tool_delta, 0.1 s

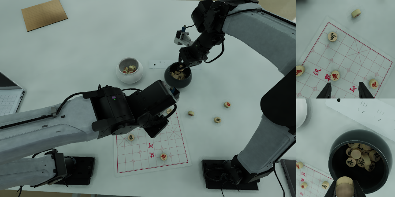R 141 436 335, -32 95 2, 87 29 40, 25. L 36 435 104, 41 90 13, 61 -16 -78, 41. Camera 561, -1 92 40, 100 1 0

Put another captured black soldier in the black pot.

R507503503493498502489 L483491523505492524501
